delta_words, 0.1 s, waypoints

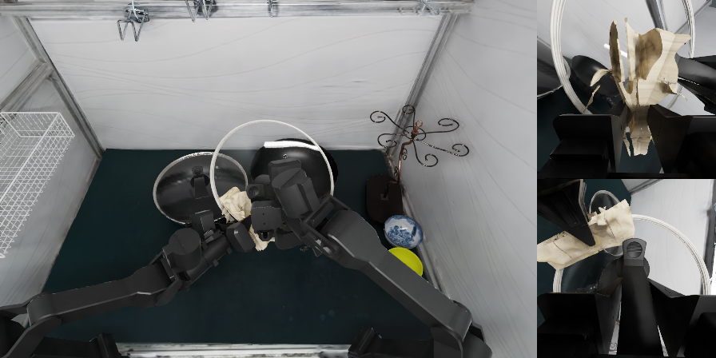R 19 545 423, -32 50 80, -9 -86 50, 27. L -52 630 407, 64 11 76, 60 -69 -40, 18. Camera 890, 0 76 65, 100 0 0

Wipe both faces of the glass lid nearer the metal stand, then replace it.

R left 1 down 3 near 1 tipaway 0 close 27 L left 11 up 4 near 3 ccw 1 close 18
